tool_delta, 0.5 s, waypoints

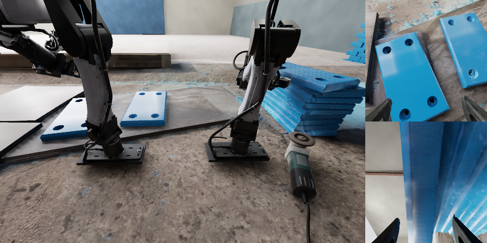R 451 200 701, 97 2 23, -1 100 -4, 68. L -445 180 603, 11 73 68, 99 -2 -15, 91. Camera 419, 1 54 84, 100 -1 0

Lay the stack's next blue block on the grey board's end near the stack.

R491493539502497503501 L500500500500500500501
